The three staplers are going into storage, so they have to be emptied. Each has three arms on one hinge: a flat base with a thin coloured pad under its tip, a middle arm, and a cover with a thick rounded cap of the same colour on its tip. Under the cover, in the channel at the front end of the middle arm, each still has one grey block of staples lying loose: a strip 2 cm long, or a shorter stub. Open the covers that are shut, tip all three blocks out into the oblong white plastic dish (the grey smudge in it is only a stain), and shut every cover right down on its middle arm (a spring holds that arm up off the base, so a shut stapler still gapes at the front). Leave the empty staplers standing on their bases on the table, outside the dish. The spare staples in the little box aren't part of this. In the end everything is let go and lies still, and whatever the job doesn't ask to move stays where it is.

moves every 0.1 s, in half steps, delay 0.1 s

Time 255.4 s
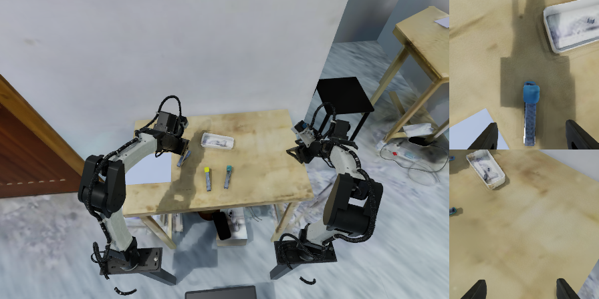C556 R563695386442562554569501573058 L450711398519586546592501460058

L507502500503506500500
L507502500502506499500
L509502498502506499500
L509502498502506499500
L507502500503506500500
L507502500503506500500
L507502500502506499500
L508512501502506499500
L508520504502506499500
L510538510503508500500
L512548513503510500500
L512548513502510499500
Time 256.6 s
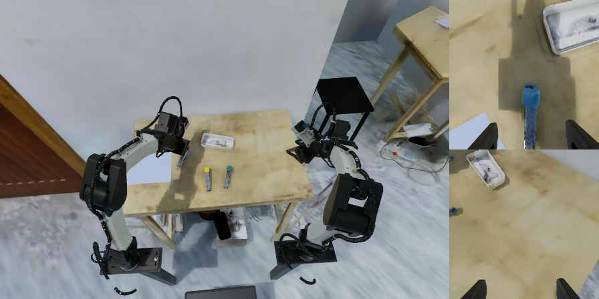C556 R563695386443562554569501573058 L451715399519587546591501459058

L512540513503508498500
L511528514506508498500
L509522513506506498500
L509520513504506499500
L509522508503506498500
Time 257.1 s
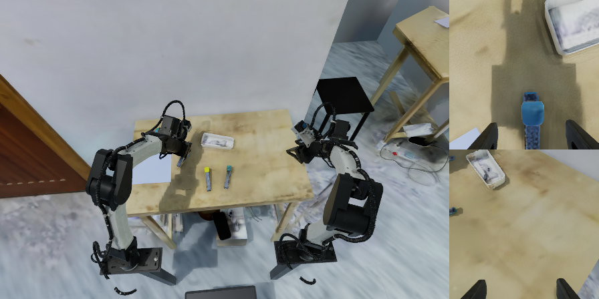C556 R563695386443562554569501573058 L452721401520587545591501458058

L508516507503506498500
L509514508503506498500
L509514508503506498500
L508514507
L508508507
